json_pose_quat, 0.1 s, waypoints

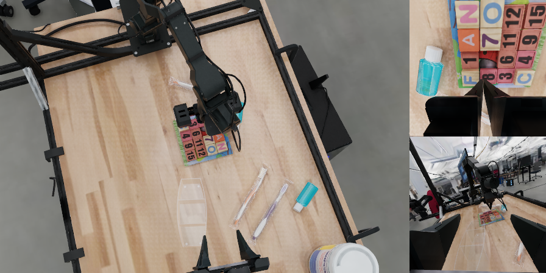R 26 -216 185, 11 99 -1, 95 -11 -28, 80. L 96 133 37, -2 3 -100, -100 2 2, 0. Camera -28 -254 1156, 9 28 -96, 96 -29 0
{"right": {"position": [0.026, -0.216, 0.185], "rotation": [0.536, -0.593, -0.395, -0.454], "gripper": 0.080}, "left": {"position": [0.096, 0.133, 0.037], "rotation": [0.004, -0.699, 0.715, 0.016], "gripper": 0.000}}

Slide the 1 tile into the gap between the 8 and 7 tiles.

{"left": {"position": [0.138, 0.101, 0.034], "rotation": [0.006, -0.697, 0.716, 0.015]}}
